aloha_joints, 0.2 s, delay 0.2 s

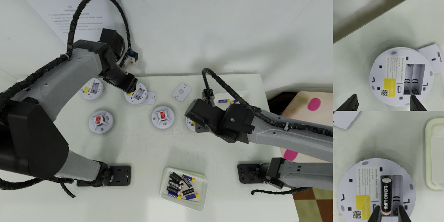R joints 59 89 56 -44 18 54, 201 -78 63, 37 1 -93, 4 -100 1, 21. L joints -11 99 74 -54 4 17, 346 228 86, 17 -10 -98, -48 -88 1, 63. Camera 43 73 624, 33 -1 -94, -2 -100 0
[-0.197, 1.735, 1.291, -0.939, 0.066, 0.295, 0.67, 1.026, 1.561, 0.969, -0.772, 0.320, 0.948, 0.23]

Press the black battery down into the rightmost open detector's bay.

[-0.197, 1.735, 1.291, -0.939, 0.066, 0.295, 0.67, 1.000, 1.673, 1.133, -0.895, 0.246, 0.662, 0.24]
